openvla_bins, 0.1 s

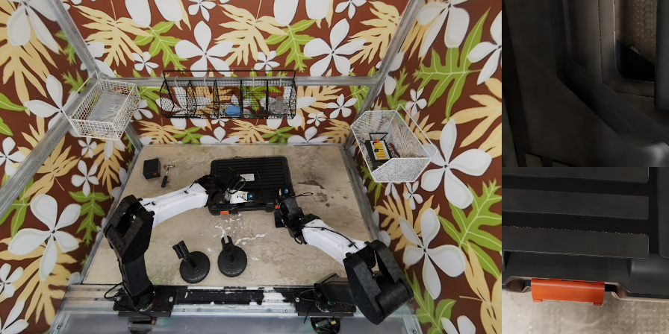R 133 192 894, -6 4 100, 99 -9 6, 43. L -91 129 917, 13 20 97, -1 98 -20, 0. Camera 889, -2 -62 -79

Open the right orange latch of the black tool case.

128 125 131 129 126 125 115 128 128 128 128 128 128 1
